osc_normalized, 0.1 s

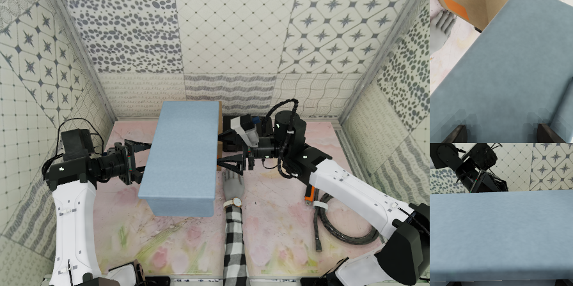R 281 53 364, 3 99 -10, 100 -4 -2, 80. L 278 241 335, 54 -76 -36, 56 1 83, 60. Camera -114 65 875, 63 0 -77, 0 -100 0

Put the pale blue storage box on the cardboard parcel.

[0.108, 0.020, 0.005, 0.019, -0.011, -0.005, -0.74, 0.118, -0.005, 0.001, 0.001, 0.003, -0.010, -0.30]
